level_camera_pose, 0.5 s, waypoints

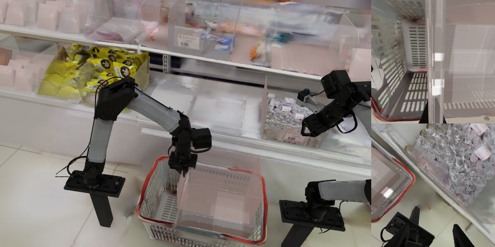R 457 570 666, -7 91 41, 87 -15 48, 59. L 27 809 649, 5 100 -2, 98 -6 -19, 3. Camera 1118, 3 64 76, 100 -4 0
R614643417493591541587485548059 L507702412505600498598494481003

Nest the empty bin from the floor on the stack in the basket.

R614643416494591542587484548060 L507703417505600498598494483000
